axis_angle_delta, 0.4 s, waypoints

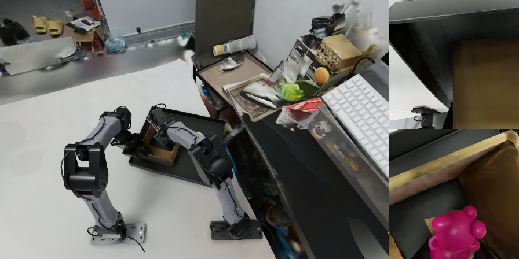R 425 59 38, 42 14 -90, 69 -69 22, 44. L 309 138 75, -15 -46 -87, 93 -37 3, 3. Camera -85 -50 945, 51 -3 -86, -3 -100 2

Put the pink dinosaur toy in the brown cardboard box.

right position: 0.0 1.2 -1.2; rotation: 0.94 0.29 0.21 1.8; gripper: 0.0
left position: 0.0 0.0 0.0; rotation: 0.37 0.90 0.23 0.1; gripper: 0.0
